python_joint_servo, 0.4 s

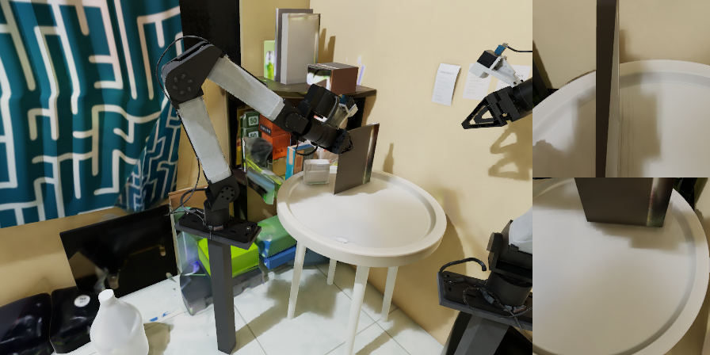R joints -7 63 78 -83 -43 -59, 210 -219 784, 35 65 -68, 87 -49 -2, 60. L joints -47 74 37 7 -12 -8, 291 50 653, 74 -48 -48, -54 -84 0, 22. Camera -563 -47 987, 82 33 -47, 38 -93 1
right.servo_j([-0.125, 1.104, 1.356, -1.448, -0.754, -1.029])
right.gripper.move(0.060)
left.servo_j([-0.819, 1.286, 0.654, 0.122, -0.212, -0.131])
left.gripper.move(0.022)

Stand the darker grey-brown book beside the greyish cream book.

right.gripper.move(0.061)
left.servo_j([-0.826, 1.387, 0.434, 0.793, -0.258, -0.058])
